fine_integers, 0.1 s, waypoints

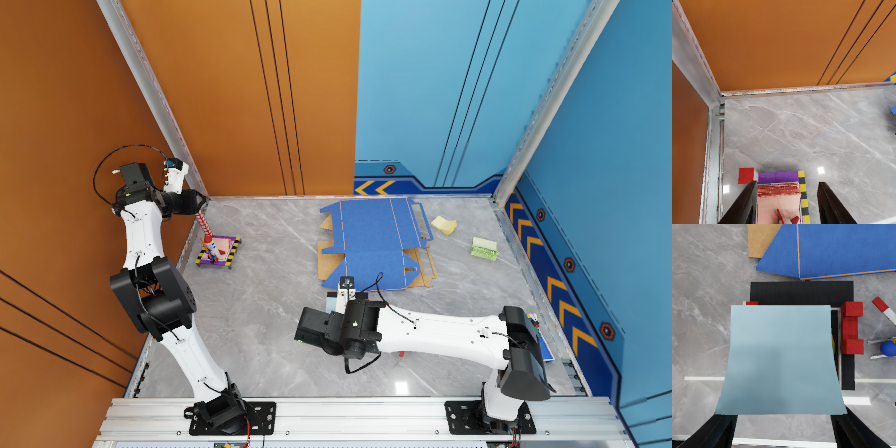R 162 41 156, 50 6 -86, 0 -100 -7, 69. L 515 465 236, 75 -24 -62, -19 -97 14, 43. Camera -135 49 875, 65 1 -76, 0 -100 -1
16215,4123,15618,-29674,304,-7947,6944,51514,46539,23564,26461,-1730,12514,4343

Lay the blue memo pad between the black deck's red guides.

16595,3045,15591,-30323,501,-8588,6630,51580,49238,21325,28129,-1367,11363,4298
